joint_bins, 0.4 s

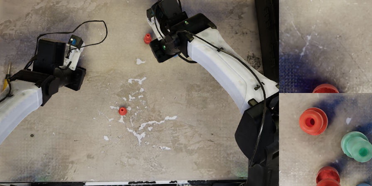R joints 27 128 106 -51 0 0, 442 -74 53, 23 12 -97, 46 -89 0, 16. L joints -13 104 57 -18 4 9, 387 203 19, 40 -17 -90, -39 -92 0, 43. Camera 155 11 752, 21 -1 -98, -2 -100 1

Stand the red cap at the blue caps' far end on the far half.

129 130 118 138 129 128 6 128 129 128 128 128 128 119
